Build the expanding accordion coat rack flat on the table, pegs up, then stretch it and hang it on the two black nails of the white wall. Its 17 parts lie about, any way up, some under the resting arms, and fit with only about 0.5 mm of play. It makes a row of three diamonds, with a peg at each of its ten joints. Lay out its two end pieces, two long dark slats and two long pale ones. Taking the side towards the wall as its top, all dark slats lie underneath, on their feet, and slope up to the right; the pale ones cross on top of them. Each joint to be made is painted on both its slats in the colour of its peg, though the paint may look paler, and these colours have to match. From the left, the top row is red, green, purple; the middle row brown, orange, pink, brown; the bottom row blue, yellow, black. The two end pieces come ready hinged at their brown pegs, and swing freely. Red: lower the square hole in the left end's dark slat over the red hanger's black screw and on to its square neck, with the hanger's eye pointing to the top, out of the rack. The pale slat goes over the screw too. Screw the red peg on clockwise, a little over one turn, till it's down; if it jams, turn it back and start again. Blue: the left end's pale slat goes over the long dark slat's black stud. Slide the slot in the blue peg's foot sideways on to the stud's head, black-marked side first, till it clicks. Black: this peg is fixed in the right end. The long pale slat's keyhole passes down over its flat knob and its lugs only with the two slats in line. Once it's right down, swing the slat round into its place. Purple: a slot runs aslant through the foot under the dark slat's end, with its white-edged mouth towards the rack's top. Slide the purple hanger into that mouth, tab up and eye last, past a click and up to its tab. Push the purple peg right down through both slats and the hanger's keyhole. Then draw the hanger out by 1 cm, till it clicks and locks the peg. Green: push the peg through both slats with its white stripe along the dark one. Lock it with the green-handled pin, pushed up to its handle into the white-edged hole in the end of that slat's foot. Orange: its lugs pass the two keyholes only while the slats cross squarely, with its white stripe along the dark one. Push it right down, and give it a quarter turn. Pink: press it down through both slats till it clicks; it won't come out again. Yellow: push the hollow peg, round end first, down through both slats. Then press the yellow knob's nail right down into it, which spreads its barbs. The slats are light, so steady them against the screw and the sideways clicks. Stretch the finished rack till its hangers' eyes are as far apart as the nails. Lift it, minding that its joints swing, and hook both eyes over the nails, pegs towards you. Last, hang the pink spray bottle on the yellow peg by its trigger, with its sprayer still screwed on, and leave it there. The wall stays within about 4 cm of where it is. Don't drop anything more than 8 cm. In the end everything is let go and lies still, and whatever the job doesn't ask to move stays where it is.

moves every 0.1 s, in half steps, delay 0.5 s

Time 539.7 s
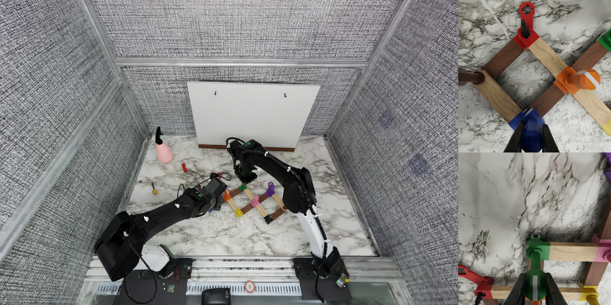C551 R524704366496600496556499417019 L485702344511587548598498481019

R500504500
R500504500
R500504500
R500504500 L498500499
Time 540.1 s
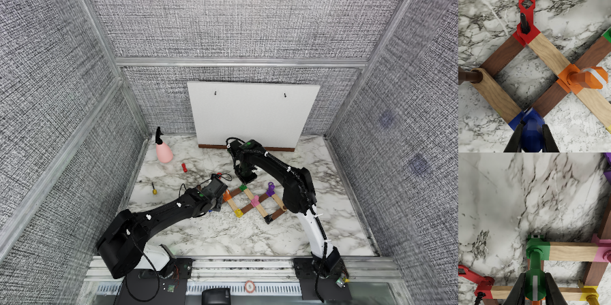C551 R524704366496600496556499417019 L485704344509588546598500481019

R500504500 L495500497
R500504502 L491500496
R500504502 L488498495
R500504502 L485498491
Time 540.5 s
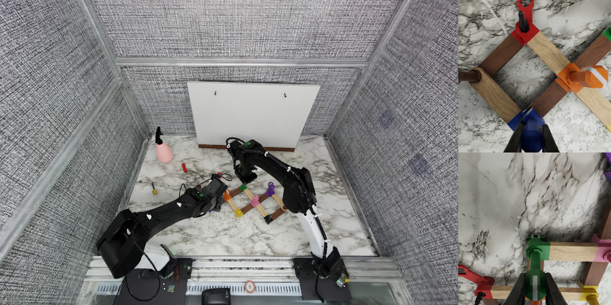C551 R524704366496600496556499417019 L485704344510588546598499480019

R500504500 L483500490
R500504500 L485500489
R500504500 L487500491
R500504500 L490500492
R500504500 L492500492
R500504500 L492500492
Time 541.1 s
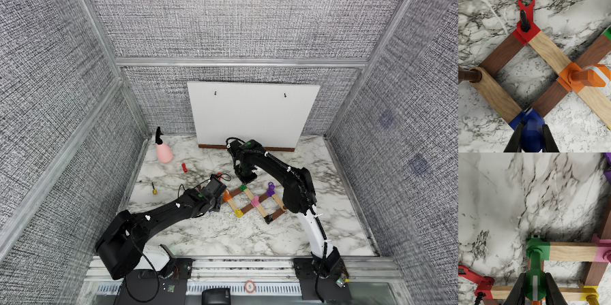C551 R524704366496600496556499417019 L484704344511588546598498480019

R500504500 L492500492
R500504500 L492500492
R500504500 L492500494
R500504500 L495500495
R500504500 L498500499
R500504500
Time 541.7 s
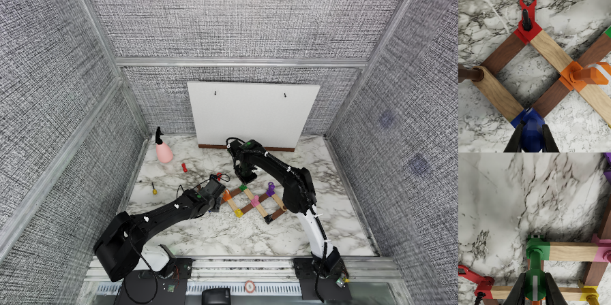C551 R524704366496600496556499417019 L484704343511588547598498480019

R500504502
R500504502
R500504500 L495498497
R500504500 L490498494
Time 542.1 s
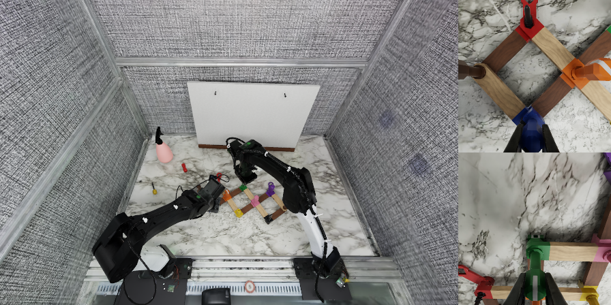C551 R524704366496600496556499417019 L483704343510588546598499480019

R500504500 L488498493
R500504500 L485500491
R500504500 L483500490
R500504500 L483500490
R500504500 L485500491
R500504500 L490500494
R500504502 L493500498
R500504502 L493500498
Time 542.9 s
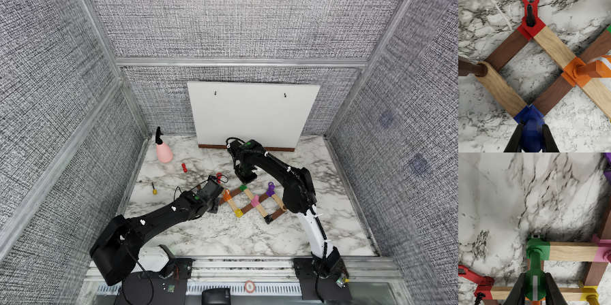C551 R524704366496600496556499417019 L482704342511588547598498481019

R500504500 L493500498
R500504500 L493500498
R500504500 L495500497
R500504500 L495502497
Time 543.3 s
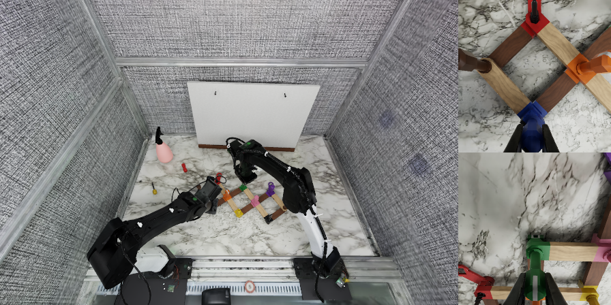C551 R524704366496600496556499417019 L481704341511588546598498481019

R500504500 L495502497
R500504500 L495502497
R502504501 L495502497
R500504502 L495502497
R500504500 L495502497
R500504500500498498522 L495502497499500502522
R500504500500498498522 L495502497499500502522
R500502500500500500516 L499500502500500500515
R500478502 L514492513506500492500
R500466502507500504500 L519490518508500490500
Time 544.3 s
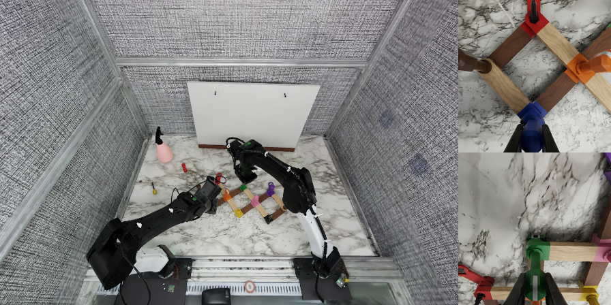C551 R524704366496600496556499417019 L481703341511588547598498480019

R499464502507500504500 L519490516508500490500
R499438502510500506500 L518492514506500492500
R501414504510500508500 L513494509505500495500
R506408500510490506500 L510496506
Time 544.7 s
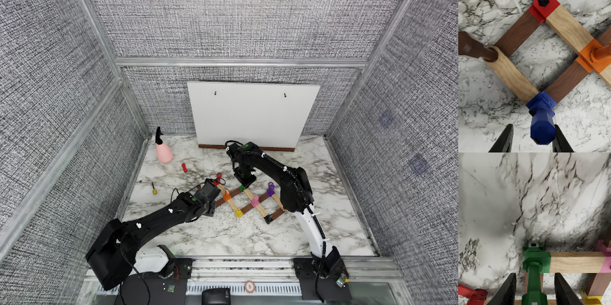C551 R524709365499600493556495417039 L477705338506590543598502480039

R514414498507480504500 L507498502
R530442488504466499500 L504484499
R542464487501456498500 L504470499
R552480487501450496500 L508450500500500498500
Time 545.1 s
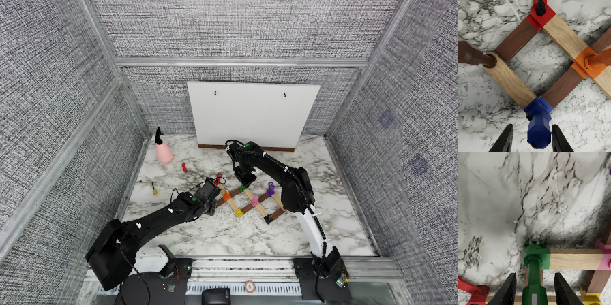C551 R524705366497600495556498417039 L479704340509589546598500480039

R553488490501446496500 L513434501503502497500
R548492494503444497500 L524436506507502496500
R543492497506442499500 L534448506510504498500
R543492499506442500500 L545466513512504499500
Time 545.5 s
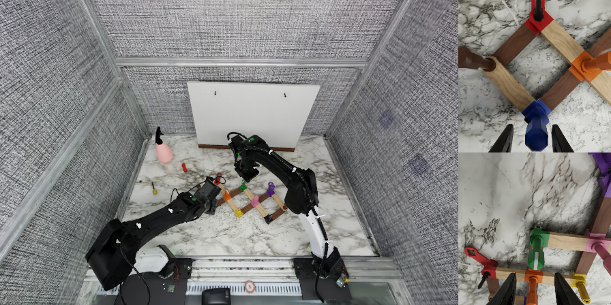C551 R526695365495600498566502425039 L479703341509588546598500480039

R544492501506442500500 L549480521515502500500
R544494501506442500500 L555494529516500500500
R544494501506442500500 L561496538520500497500
R541496500506442500500 L561500544523500494500
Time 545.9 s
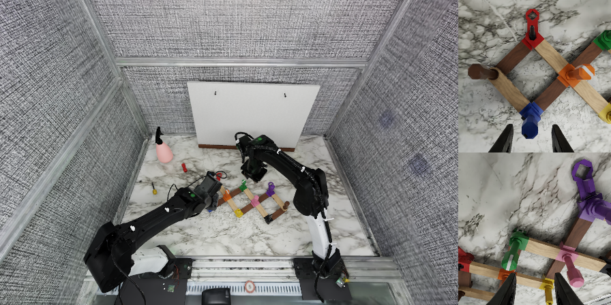C551 R535694362498600495583499444039 L484693343514585550598497479039

R541496500506442500500 L562502548525500492500
R542496502506442500500 L550518549521500493500
R544496501506442500500 L539534546515498496500
R544498501506442500500 L524542537510498498500
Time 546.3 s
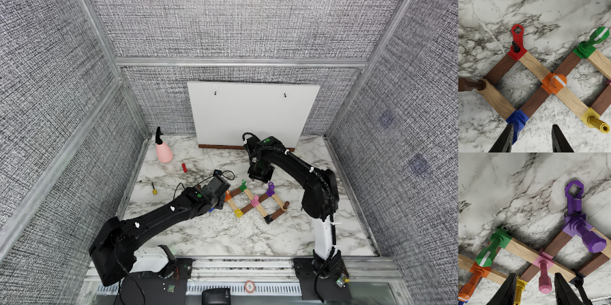C551 R543694362500600495595499469039 L491693345515583554597499475039

R543498499504442501500 L514544530506498500500
R543498499504440501500 L508536523
R541498498504440501500 L505530519
R543500497504440501500 L500522515
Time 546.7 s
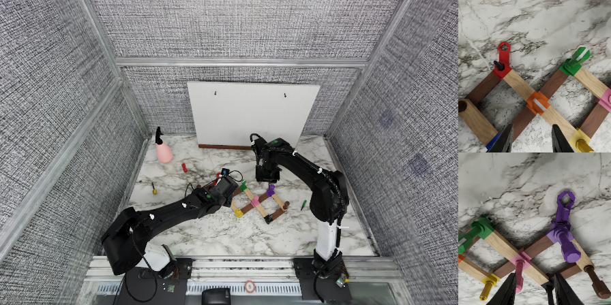C551 R551694361501600495600499495039 L499696351518577561597497475039

R540498496504440501500 L496516509
R543500497504440501500 L493512506
R543500497504442501500 L493514504
R543500497504442501500 L490514502
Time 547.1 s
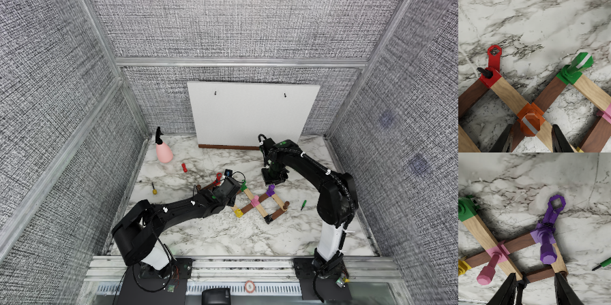C551 R558695360502600496597499522039 L502701354519575563597496475039

R540502496504440501500 L490514502
R540502496504440501500 L492514502
R542504495502440500500 L494510501
R542504495502440500500 L498504500
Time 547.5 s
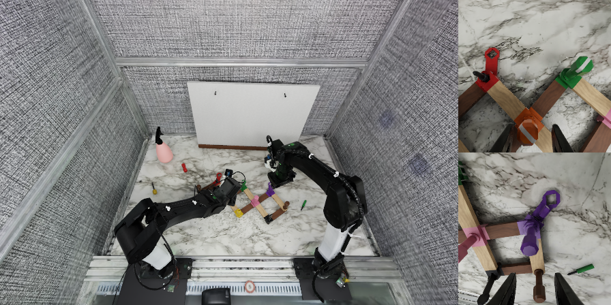C551 R565695359503600496588499548039 L503702355520574564597495475039

R542506495502440500500
R542508493502440501500
R540508494502440501500
R540510494502440501500
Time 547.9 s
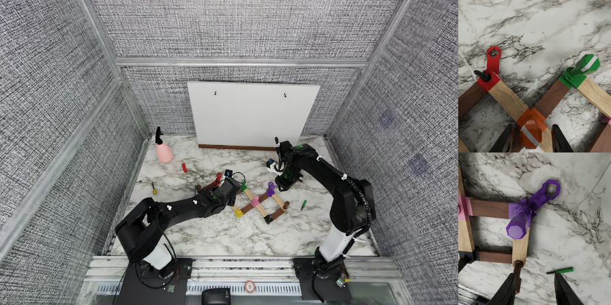C551 R572695359504600498572498570039 L502703355518575563597498475039

R538512494502440501500
R540514494502440501500
R540514494500440502500
R540514494500440502500
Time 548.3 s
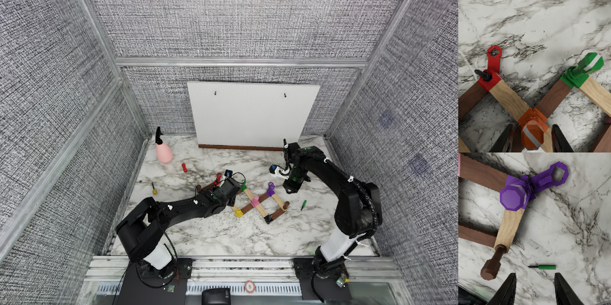C551 R579697358506600499550498587039 L501704355518575564597498475039

R538516494500440502500
R537518493500440502500
R535518491500440502500
R533518492500442502500
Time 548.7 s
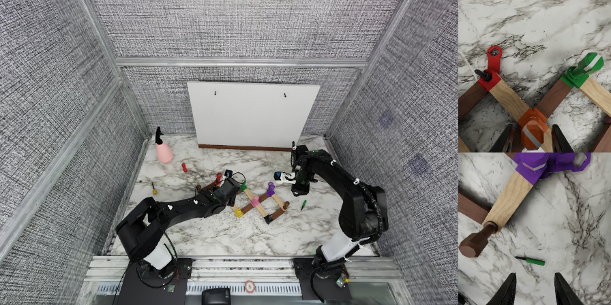C551 R585699357506600500525498597039 L501704355518575564597498475039

R528516495502448501500
R524514496502456501500
R514508498500468502500
R512508497500474502500
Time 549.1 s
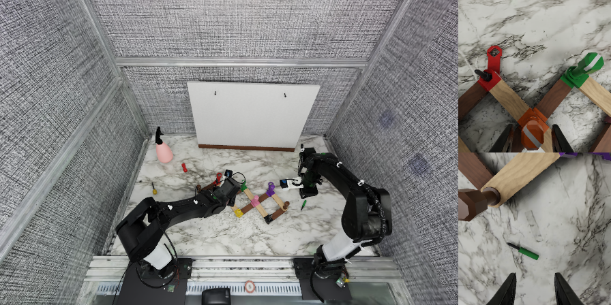C551 R591702356506600501498499600039 L501704355518575564597498475039

R512508497500476502500
R515510494499478502500
R515510492499478502500
R515510492499476502500
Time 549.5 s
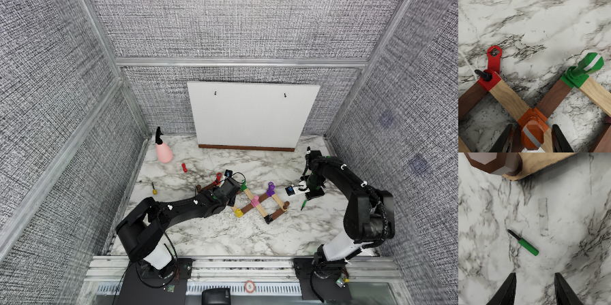C551 R594704355505600502476499597039 L501704355518575564597498475039

R509508494499482502500
R505504495499488502500
R499502496
R499502496
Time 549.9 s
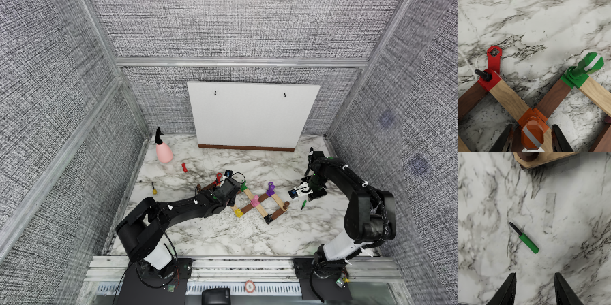C551 R596705355505600503467499595039 L501704355518575564597498475039

R499502496
R499502494
R499502494
R499502496
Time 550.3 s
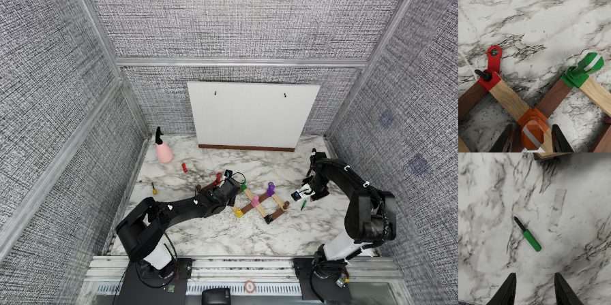C551 R597706354505600504459499591039 L501704355518575564597498475039

R497500497
hold
hold
hold
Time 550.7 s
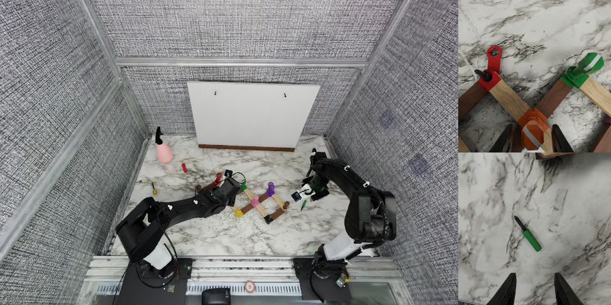C551 R597706354505600503459499591039 L501704355518575564597498475039

hold
hold
R500522498 L500502500
R500540498
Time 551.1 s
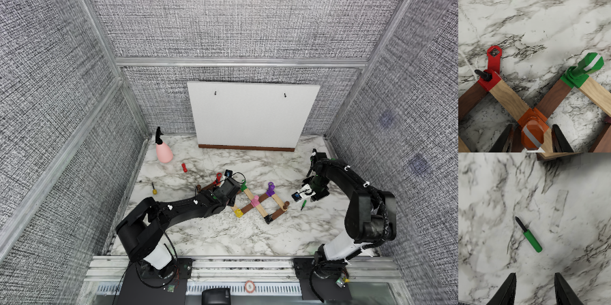C551 R597706354504600503459499591039 L501704355518575564597498475039

R500546502 L500502502
R501544512502502500500
R502542516
R502544514
R501540510
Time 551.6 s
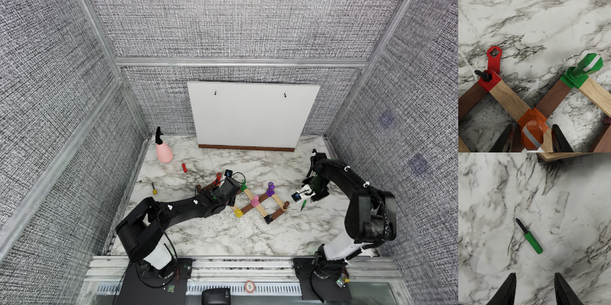C551 R597708352504600502459500591039 L501703355518575564597498475039

R501534510
R501532510
R500532508
R500534508
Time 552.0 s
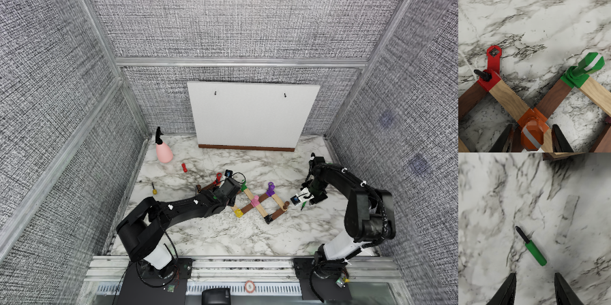C551 R597712352504600503459499591039 L501704355518575563597498475039

R500528506
R500522506
R499516504
R501516504
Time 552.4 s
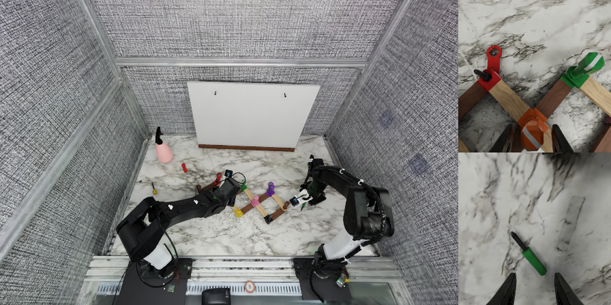C551 R597716353504600504458498591039 L501704355518575563597498475039

R500516502
R500514502
R500508500
hold
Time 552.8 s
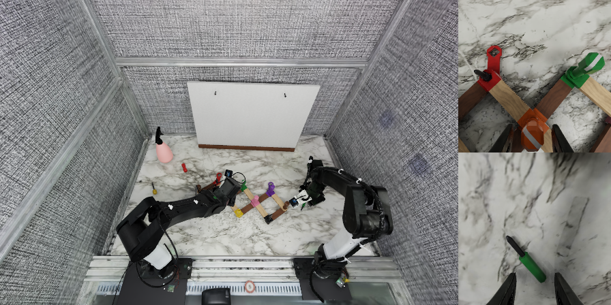C551 R597718354504600504458498591039 L501704355518575563597498475039

hold
hold
R500500498500500500492 L502500500501500498492
R500500498500500500492 L502500500501500498492
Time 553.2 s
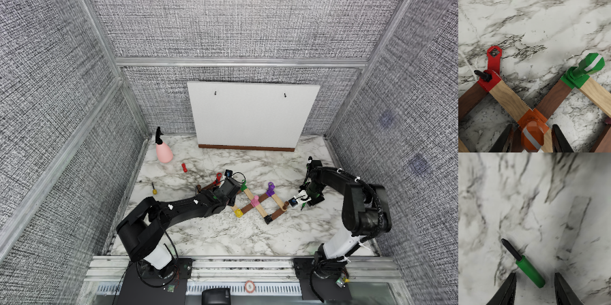C551 R597719354504600503459499591039 L501704355518575564597498475039

R500500498500500500484 L500500498500500500484
R500500500500500500484 L497504497500500500484
R500500500500500500486 L497504497498500500484
R500500500500500500493 L497504497498500500487
L497504497498500500488
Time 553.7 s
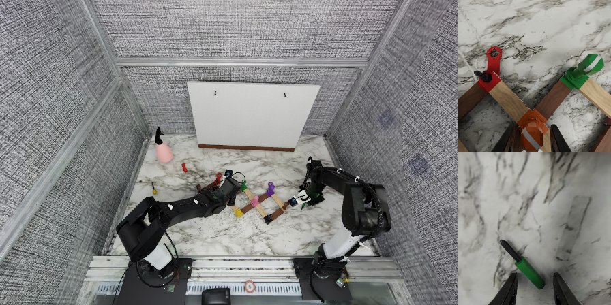C551 R597720354504600503459499591033 L502703356518574564597497475032

L497504497498500500492
L497504497498500500492
L497504497498500500492
L497504497
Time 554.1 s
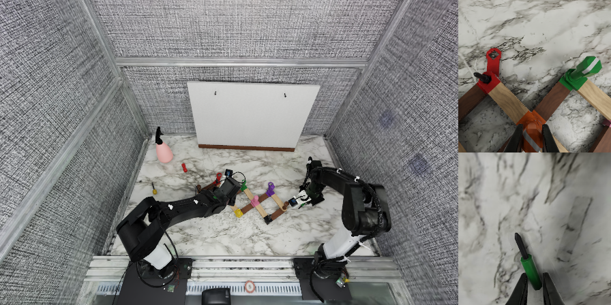C551 R597720354504600503459499591014 L502703356519574564597497475019

L497504497
R500500502500514500500 L497504497
R500500502500528500500 L497504497
R500500502498536507500 L497504497
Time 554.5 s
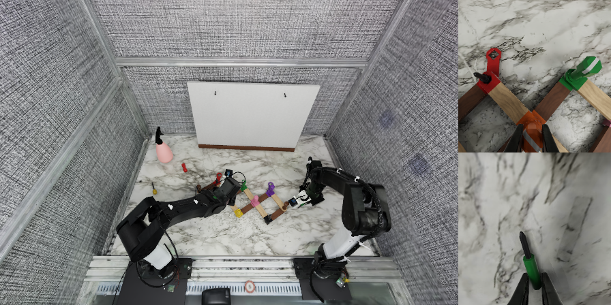C551 R597720354504600503459499591013 L502703356519574564597497475019

R499498502496538516500 L497504497
R499498502496538524500 L497504497
R497492505495538528500 L499504496
R495492503495536530500 L499504496
R493492504496536532500 L497504497
R490492502498536532500 L499504496
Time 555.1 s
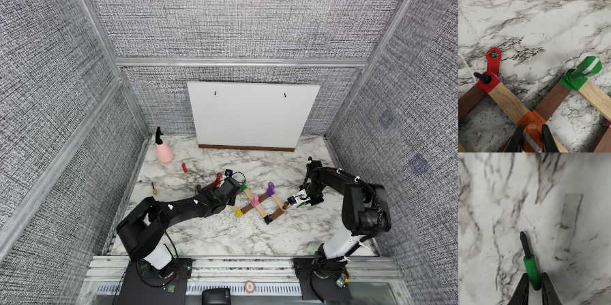C551 R598720354502600502472499596013 L502703356519574564597497475019

R490492502498536533500 L499502496
R488492503499526537500 L497502497
R486494502501518543500 L497502497
R485494500502510547500 L497502497
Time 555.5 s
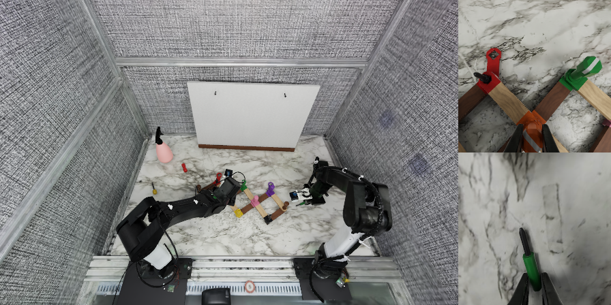C551 R599720354489599501491498600013 L502703356519574564597497475019

R484492500502502549500 L497502497
R484492500503498536500 L497502497
R484492500502494524500 L497502497
R485494500503494512500 L498502499
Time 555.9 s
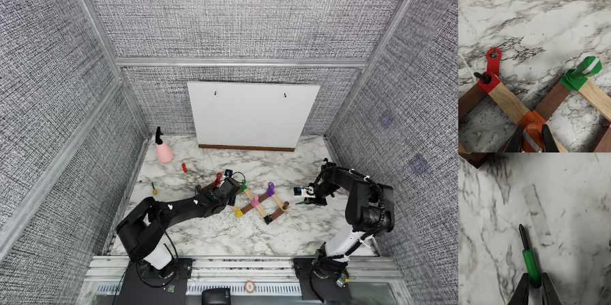C551 R600720354473596504508498600013 L502703356519574564597497475019

R488494501502494508500 L498502499
R492494500501496506500
R492494500500496506500
R494494501
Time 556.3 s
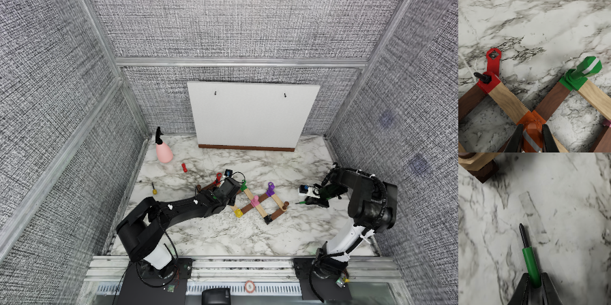C551 R600720354456590506513499599013 L502703356519574564597497475019

R497494503
R499494504
R501496504
hold
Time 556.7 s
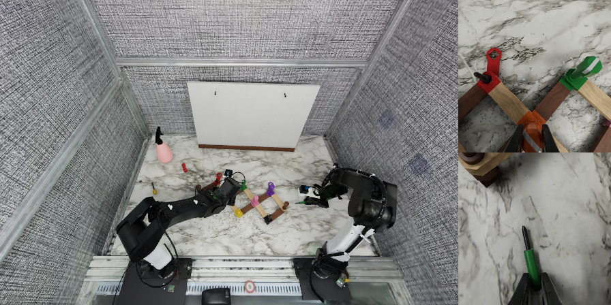C551 R599720354454589506511499599013 L502703356519574564597497475019

hold
hold
hold
hold
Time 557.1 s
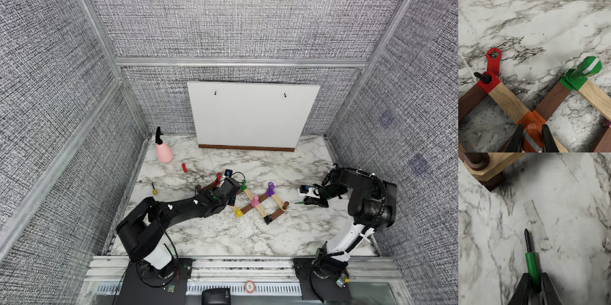C551 R598719354453588505510500599013 L502703356519574564597497475019

R500500500500500498495
R500500500500500498495
R500500500500500498492
R502500500500500498493
R502500500501502498493
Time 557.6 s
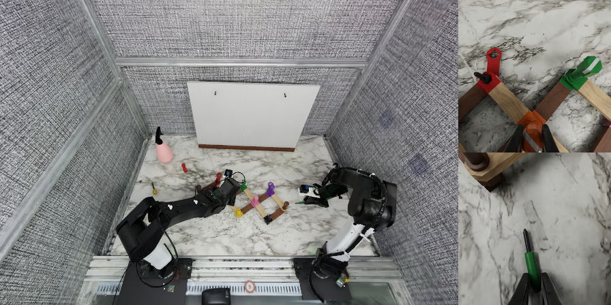C551 R598719354453588505510499600013 L502703356519574564597497475019

R502500500501502498495
R502500500502500500495
hold
hold
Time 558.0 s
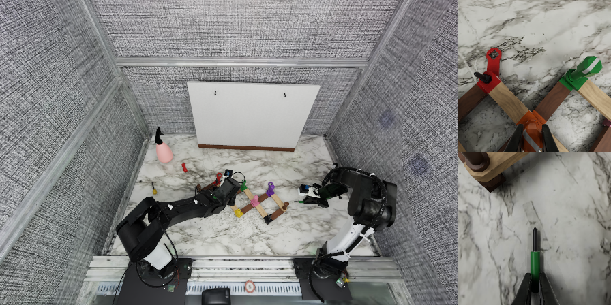C551 R598719354453588505510499600008 L502703356519574564597497475019

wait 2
R497472505
R492446510
R477420533500492500493
R460404554500486500493
R445426560496478501493
R438458549490476501493
R445490535484478502493
R445506535482478503493
R444504541485478500493
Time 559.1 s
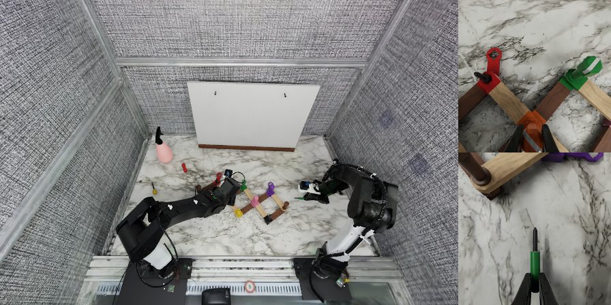C551 R596709360454588507505495600009 L502703356519574564597497475019

R447504543489478499493
R440506540491474498493
R439508534491474498493
R440510532491474498493
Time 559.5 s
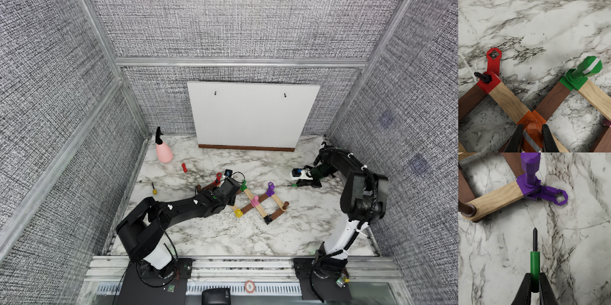C551 R586703370453588501492495600009 L502703356519574564597497475019

R434510523491474498493
R430510518491472498493
R433512511491474498493
R427516504493472498493
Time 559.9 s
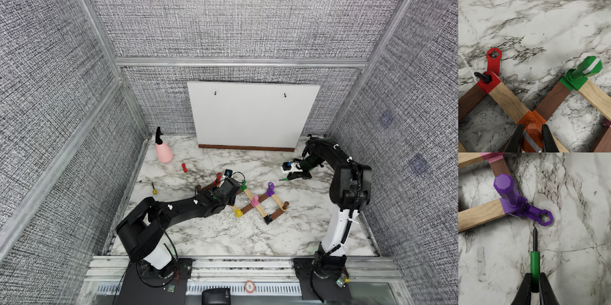C551 R575703380454589494479495598009 L502703356519574564597497475019

R425518497493472498493
R431518495496474499493
R429528489496476499493
R434538486493478498493
